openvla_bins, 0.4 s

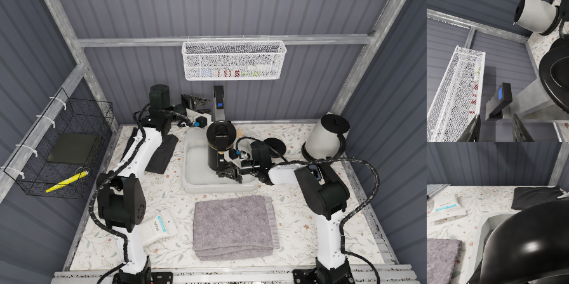R 22 118 920, -98 14 14, -2 -76 65, 19. L -19 -131 815, 88 -26 40, 0 83 55, 36. Camera 888, -1 -64 -77

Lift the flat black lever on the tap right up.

128 128 128 127 128 128 0 128 128 128 129 128 128 98
